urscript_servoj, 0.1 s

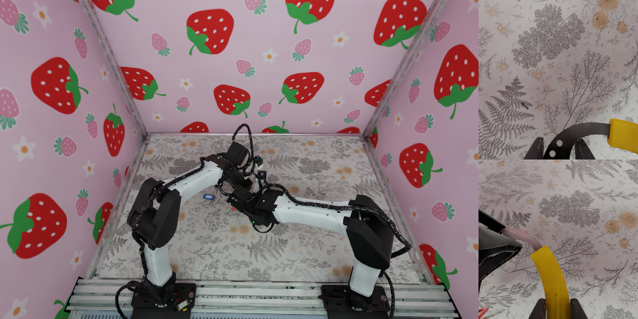R joints 61 104 75 -40 41 60, 291 -10 125, 69 -9 -72, -12 -99 1, 19. L joints -33 105 79 -37 10 17, 360 37 109, 27 -39 -88, -79 -61 2, 24. Camera -146 47 880, 64 2 -77, 2 -100 -1
servoj([1.0680, 1.8087, 1.3076, -0.7064, 0.7070, 1.0403]) # right
rq_move(202) # right
servoj([-0.5713, 1.8403, 1.3846, -0.6398, 0.1806, 0.2996]) # left
rq_move(186) # left

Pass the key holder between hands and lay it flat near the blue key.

servoj([1.0712, 1.8128, 1.3099, -0.7090, 0.7163, 1.0411]) # right
rq_move(118) # right
servoj([-0.5706, 1.8336, 1.3803, -0.6448, 0.1723, 0.3152]) # left
rq_move(255) # left
